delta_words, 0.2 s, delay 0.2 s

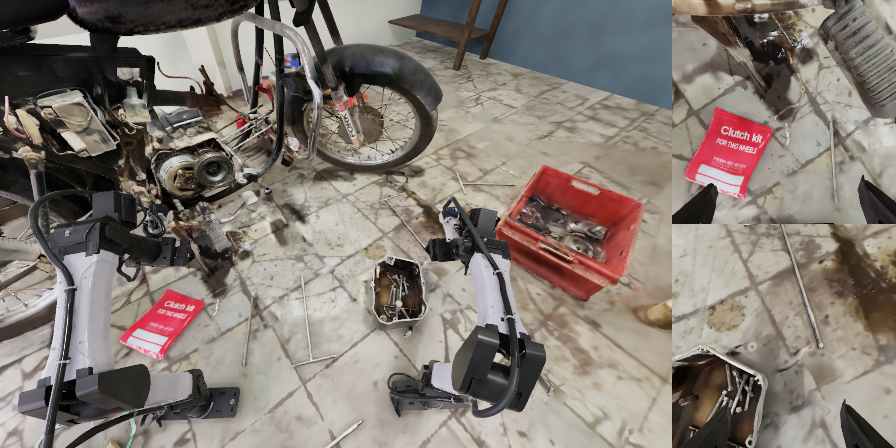R 314 661 478, -10 77 63, 99 1 15, 71. L -419 565 381, 1 89 45, 100 -2 2, 92. Camera 872, 0 76 65, 100 0 0

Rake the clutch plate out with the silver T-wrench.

R right 8 down 46 away 34 tipaway 6 ccw 5 tipleft 3 close 8
